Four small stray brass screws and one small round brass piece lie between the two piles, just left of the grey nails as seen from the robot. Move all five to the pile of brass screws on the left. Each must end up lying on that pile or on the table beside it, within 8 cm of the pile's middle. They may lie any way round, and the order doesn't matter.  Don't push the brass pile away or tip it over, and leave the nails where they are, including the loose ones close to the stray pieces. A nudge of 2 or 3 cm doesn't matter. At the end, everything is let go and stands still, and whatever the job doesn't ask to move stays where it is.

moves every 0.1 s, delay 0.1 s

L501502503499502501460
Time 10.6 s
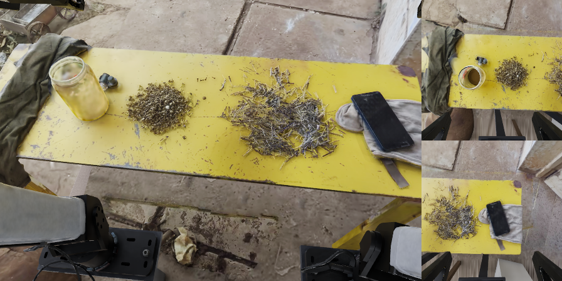C559 R572563336505588548599501489095 L436563349503588547600501491095

L503504505499504501460
L506508510498508503460
L509511515497512505463
L514516521497518507472
L517519525497522508489
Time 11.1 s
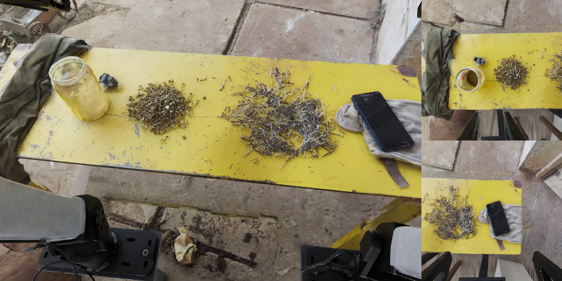C559 R572563336505588548599501489095 L439567352505590543598503482020

L519520526497525509500
L520522526497526510500
L522523525498527510500
L523523524498527510500
L524523522499527510500
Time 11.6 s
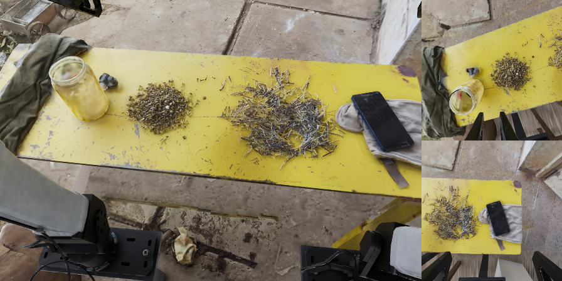C559 R572563336505588548599501489095 L447575361509593536587511451020

L524525521498527510500
L525526519498527509500
L526528517498528509500
L528529516498528509500
L529529514498528509500
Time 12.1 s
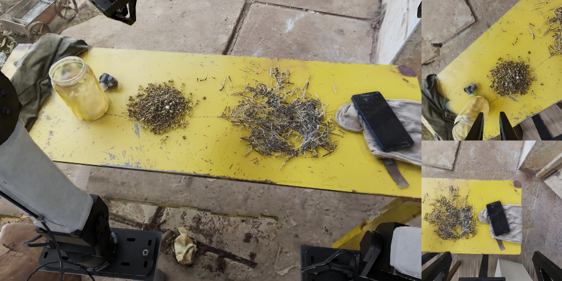C559 R572563336505588548599501489095 L458585368510595529564517425020

L529531512497528509500
L529532511497528509500
L529532509497528508500
L530532507497528508500
L530533505497528508500
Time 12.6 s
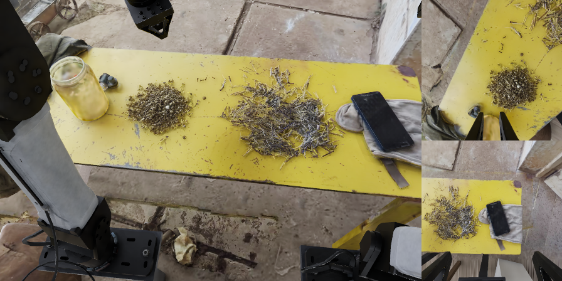C559 R572563336505588548599501489095 L470597372509597522533518407020

L531533503497529508500
L530535500497529507500
L529535497496528507500
L523536494494527507500
L518536493493524507500
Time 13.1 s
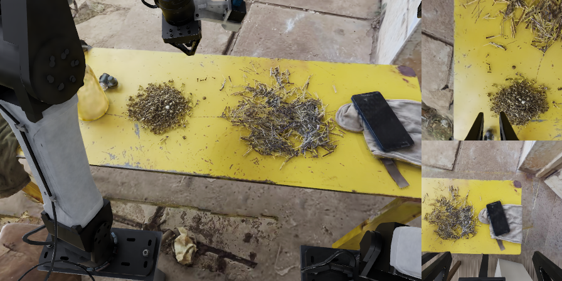C559 R572563336505588548599501489095 L484611372507599514494514401020

L510528493494518506500
L505524494494514505500
L502521493494511504500
L501522492493510504500
L500522492493508504500
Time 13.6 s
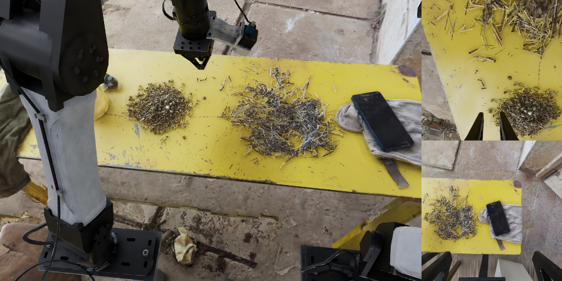C559 R572563336505588548599501489095 L486618371504600509479509403020

L500520492493506504500
L499518492493505503500
L499515492494504503500
L499514492494503503500
L498514492494502503500
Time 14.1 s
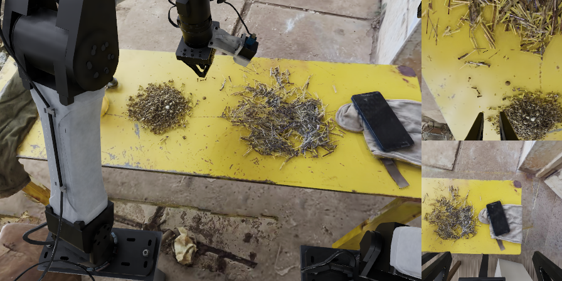C559 R572563336505588548599501489095 L486623371502600505475505403020

L498513493494502502500
L499512493495502502500
L499509493496501502500
L499508493496501502500
L498508493496501502500
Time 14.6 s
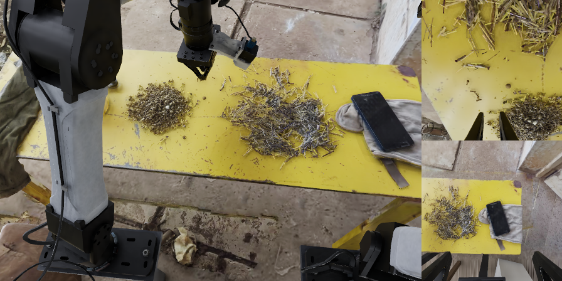C559 R572563336505588548599501489095 L486624371502600504474505403020

L498508493496501502500
L498508492495501502500
L498507492495501502500
L498507492495501502500
L498507492495501502500
L498507492495501502500
L498507492495501502500
L498507492496501502500
L498506492496501502500
L498505492496501501500
L498505492496501501500
L498505492496501501500
L498505492496501501500
L498505492496501501500
L499504493496501501500
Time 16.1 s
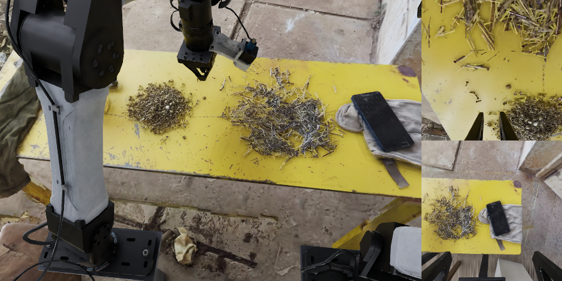C559 R572563336505588548599501489095 L486625371501600503474504404020

L499504494497500501500
L500502496
L501500497
L501500497
L501500498
L501500498
L500500498
L500500498
L500500498
L503501502
L505502506500500499500
L511504515502500498500
